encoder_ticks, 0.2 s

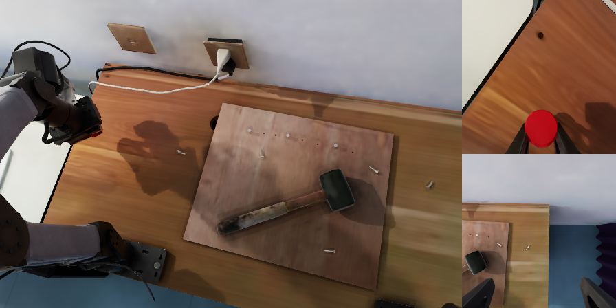R joints -13 76 98 -84 -6 -12, 274 -349 306, 48 1 -88, 2 -100 -1, 92. L joints 27 85 53 -47 1 -12, 252 440 61, 17 8 -98, 63 -78 5, 26. Camera 50 -1 709, 29 17 -94, 22 -97 -11
1901,2912,3165,1093,1976,1913,92,2356,3014,2656,1515,2062,1907,26

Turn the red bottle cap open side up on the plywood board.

1901,2912,3165,1093,1976,1913,92,2315,3094,2736,1347,2074,1792,19
